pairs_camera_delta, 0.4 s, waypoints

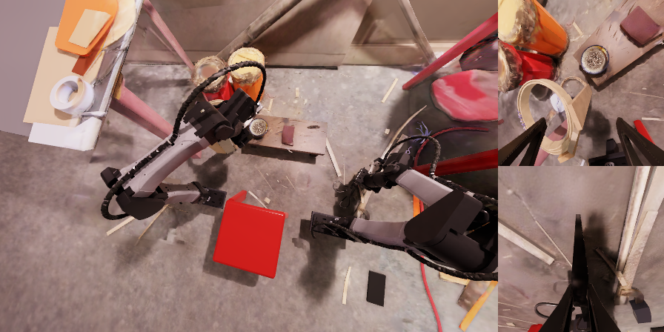R 521 76 706, 9 17 98, 81 56 -17, 21. L -41 -149 564, 12 -27 96, 64 76 13, 93. Camera 730, -11 -19 -98

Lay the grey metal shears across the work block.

R: position x=-67 y=-99 z=-53 rotation rx=-1.2 ry=-1.1 rz=-8.2 grip=-21 | L: position x=+0 y=+0 z=+0 rotation rx=+0.0 ry=+0.0 rz=+0.1 grip=-1
